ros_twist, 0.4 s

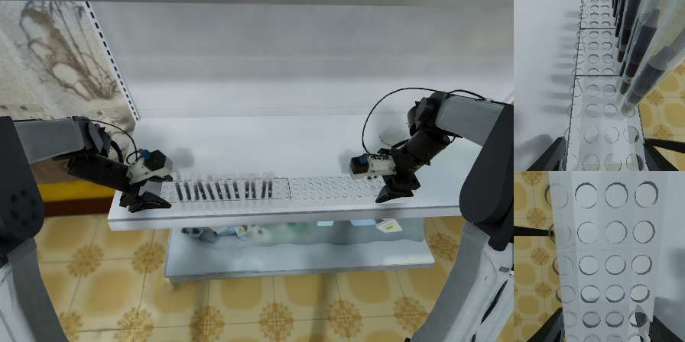R 390 -324 26, -1 26 -97, 100 2 -1, 65. L 391 180 39, 0 -76 -65, -100 -1 1, 65. Camera 54 1 572, 59 -5 -80, -6 -100 2

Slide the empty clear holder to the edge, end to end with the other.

right_twist: {linear: {x: 0.001, y: 0.003, z: 0.002}, angular: {x: 0.01, y: 0.00, z: 0.04}}
right_gripper: {position: 0.092}
left_twist: {linear: {x: -0.003, y: 0.001, z: -0.001}, angular: {x: -0.02, y: 0.01, z: 0.02}}
left_gripper: {position: 0.092}
